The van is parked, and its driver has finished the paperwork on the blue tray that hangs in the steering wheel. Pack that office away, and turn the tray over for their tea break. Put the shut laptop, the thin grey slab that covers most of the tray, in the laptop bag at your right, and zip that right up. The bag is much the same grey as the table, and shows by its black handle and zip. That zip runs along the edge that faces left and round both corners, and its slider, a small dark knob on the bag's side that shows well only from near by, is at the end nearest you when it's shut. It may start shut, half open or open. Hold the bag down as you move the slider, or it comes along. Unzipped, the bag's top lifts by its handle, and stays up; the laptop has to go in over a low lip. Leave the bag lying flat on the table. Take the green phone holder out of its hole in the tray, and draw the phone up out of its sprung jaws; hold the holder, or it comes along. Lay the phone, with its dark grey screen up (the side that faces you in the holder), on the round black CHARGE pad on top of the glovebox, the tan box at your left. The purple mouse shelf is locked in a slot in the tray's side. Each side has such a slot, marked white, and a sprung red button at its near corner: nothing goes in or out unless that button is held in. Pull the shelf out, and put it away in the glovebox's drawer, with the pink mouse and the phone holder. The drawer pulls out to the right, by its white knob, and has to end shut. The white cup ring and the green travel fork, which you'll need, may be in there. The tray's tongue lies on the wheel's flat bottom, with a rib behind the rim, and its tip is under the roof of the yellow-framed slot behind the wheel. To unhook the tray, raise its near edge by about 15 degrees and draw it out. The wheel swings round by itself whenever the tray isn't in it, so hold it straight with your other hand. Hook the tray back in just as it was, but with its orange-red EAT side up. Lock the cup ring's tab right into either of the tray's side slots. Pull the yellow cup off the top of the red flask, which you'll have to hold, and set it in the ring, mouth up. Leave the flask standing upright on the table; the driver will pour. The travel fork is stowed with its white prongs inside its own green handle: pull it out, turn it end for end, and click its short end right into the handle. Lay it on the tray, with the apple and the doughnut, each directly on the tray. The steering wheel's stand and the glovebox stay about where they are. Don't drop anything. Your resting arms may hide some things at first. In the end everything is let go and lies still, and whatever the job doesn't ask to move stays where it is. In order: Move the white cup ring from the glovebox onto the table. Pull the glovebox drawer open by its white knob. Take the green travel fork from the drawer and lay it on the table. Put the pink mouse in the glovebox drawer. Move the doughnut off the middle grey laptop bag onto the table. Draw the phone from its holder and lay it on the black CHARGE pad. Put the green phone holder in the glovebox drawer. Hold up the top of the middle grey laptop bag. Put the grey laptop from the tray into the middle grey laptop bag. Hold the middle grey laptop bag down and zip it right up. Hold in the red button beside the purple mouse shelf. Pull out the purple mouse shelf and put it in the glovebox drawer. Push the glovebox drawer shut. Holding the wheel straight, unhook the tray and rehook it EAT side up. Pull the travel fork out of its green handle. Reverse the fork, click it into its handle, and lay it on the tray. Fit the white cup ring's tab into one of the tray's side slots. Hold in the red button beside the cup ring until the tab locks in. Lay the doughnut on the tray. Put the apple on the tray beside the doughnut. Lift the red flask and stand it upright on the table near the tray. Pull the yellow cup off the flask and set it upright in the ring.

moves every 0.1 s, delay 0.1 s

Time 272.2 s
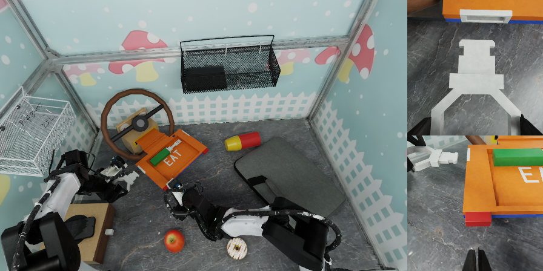C550 R463692338433543560567499575000 L411690347532588536575500434079

L502497500
L501498499
L500498499
L500498499
